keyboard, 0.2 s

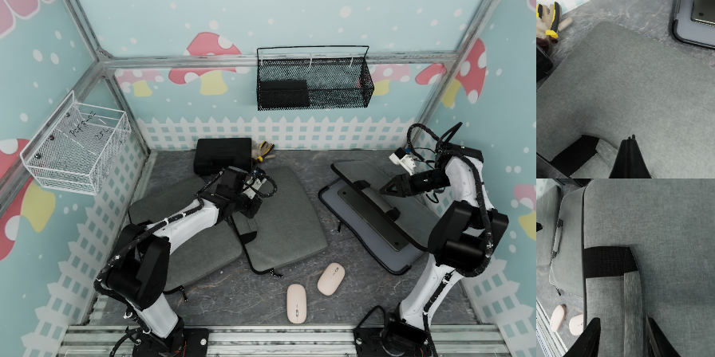R 377 704 519, -65 72 25, 74 51 44, 37. L -40 766 519, 44 73 53, 77 0 -64, 0. Camera 886, 0 78 63, 100 0 0

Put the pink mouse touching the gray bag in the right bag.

R> a11 r9 s20 k1 e6 l3
